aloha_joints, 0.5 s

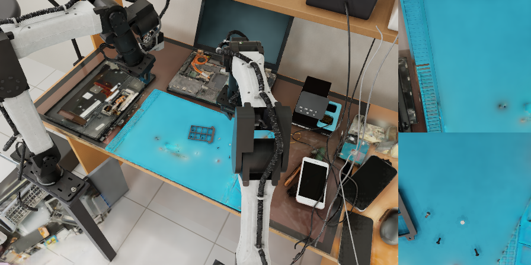R joints 32 125 118 -78 2 27, 380 -80 123, 9 2 -100, 8 -100 -1, 25. L joints -20 94 89 -71 -2 -17, 328 195 187, 24 -5 -97, -6 -100 4, 17. Camera -178 -288 809, 53 31 -79, 51 -86 0
[-0.352, 1.647, 1.553, -1.236, -0.031, -0.292, 0.18, 0.562, 2.190, 2.062, -1.359, 0.035, 0.477, 0.26]

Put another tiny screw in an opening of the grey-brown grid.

[-0.147, 1.378, 1.493, -1.329, -0.051, -0.098, 0.19, 0.590, 2.278, 2.161, -1.467, 0.007, 0.538, 0.24]
